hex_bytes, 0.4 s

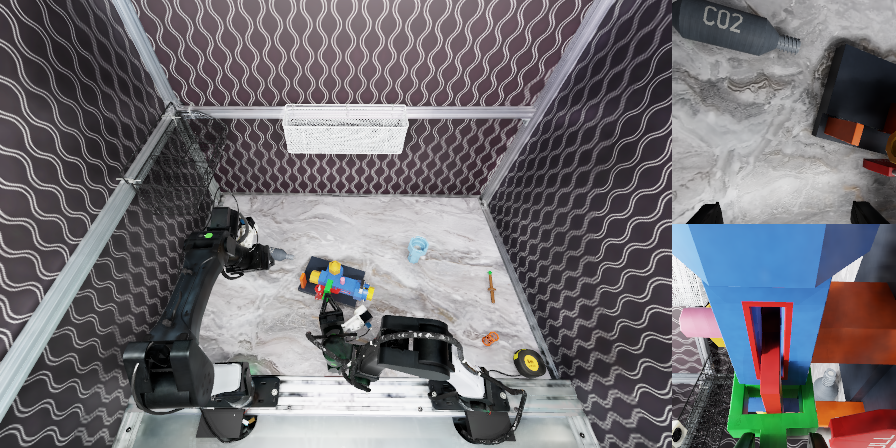R -27 791 335, -17 2 99, 2 100 -2, 25. L -221 702 406, 24 91 34, 97 -26 0, 65. Camera 890, 0 79 62, 100 0 0

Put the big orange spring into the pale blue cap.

90B57C6F07D78637088BA8008008008008008004D1
